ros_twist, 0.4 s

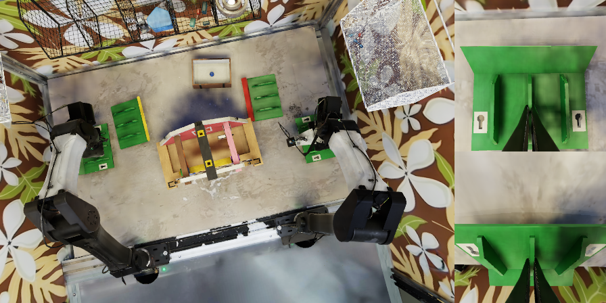R 295 -428 41, 0 -26 -97, 100 1 0, 5. L 435 406 27, -4 45 -89, 100 1 -4, 5. Camera 248 -70 867, 8 -2 -100, -21 -98 0

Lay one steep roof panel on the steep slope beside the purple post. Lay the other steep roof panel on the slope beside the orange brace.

right_twist: {linear: {x: 0.008, y: 0.055, z: 0.046}, angular: {x: 0.26, y: 0.01, z: 0.01}}
right_gripper: {position: 0.000}
left_twist: {linear: {x: -0.060, y: -0.120, z: 0.058}, angular: {x: -0.48, y: -0.02, z: 0.02}}
left_gripper: {position: 0.000}
